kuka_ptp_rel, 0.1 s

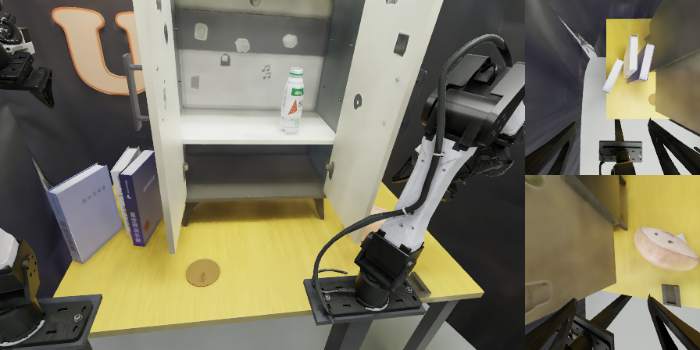R joints -62 101 74 -77 -39 -57, 219 -497 309, 47 45 -76, -3 -85 -53, 91. L joints 12 77 98 -84 5 11, 275 357 490, 46 1 -89, 1 -100 -1, 92. Camera -321 -18 683, 84 -15 -52, -14 -99 7

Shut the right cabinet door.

R: PTP_REL {A1 -0.02, A2 0.08, A3 0.03, A4 -0.01, A5 -0.14, A6 -0.09}
R: GRIP(91.8)
